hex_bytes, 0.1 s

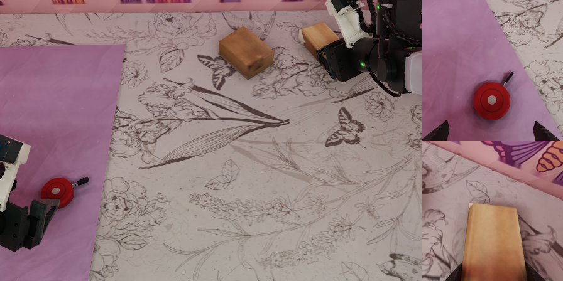R 200 676 616, -37 60 71, 88 -3 48, 53. L -291 632 302, 29 68 67, 91 1 -41, 77. Camera 703, -4 85 53, 100 4 0

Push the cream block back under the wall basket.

80B8087FF7FA80D7F9762800800800800800800275
